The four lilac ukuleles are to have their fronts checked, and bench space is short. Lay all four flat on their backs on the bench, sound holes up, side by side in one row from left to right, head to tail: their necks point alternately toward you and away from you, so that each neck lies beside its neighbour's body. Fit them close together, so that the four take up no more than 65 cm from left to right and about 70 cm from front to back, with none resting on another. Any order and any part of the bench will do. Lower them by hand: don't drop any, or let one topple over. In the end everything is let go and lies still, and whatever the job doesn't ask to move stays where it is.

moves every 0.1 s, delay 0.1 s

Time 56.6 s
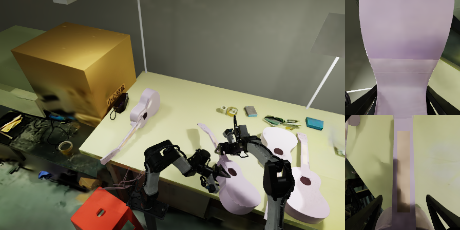C545 R568765435452581534588541525088 L572764389590535473460590484067

R489541509
R493538505498502499500 L500500501
R496529502498502499500 L500500500500500500490
R497524501
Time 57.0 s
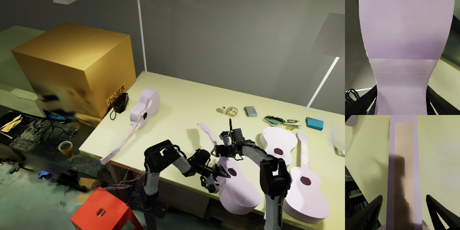C545 R565770437453580537588541525088 L572764389590535473460590484067

R500511496497500499460
R502500493497499499460
R502500493497499499460
R502501493497499499460
